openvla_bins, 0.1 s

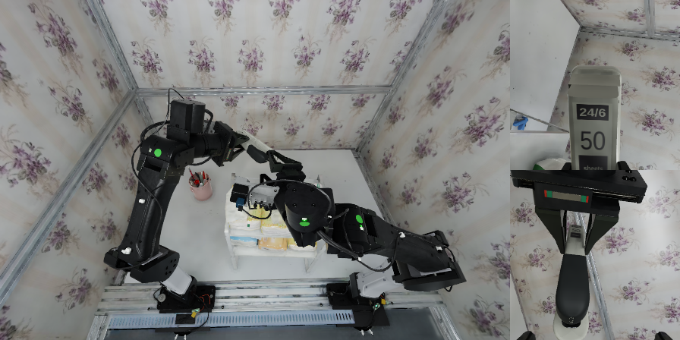R 31 -8 489, -35 -66 66, 25 -75 -62, 71. L -33 -78 588, 70 -15 70, 34 -80 -50, 25. Camera 876, 1 -64 -77

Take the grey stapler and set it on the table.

128 128 128 128 128 128 191 127 128 129 127 127 128 0
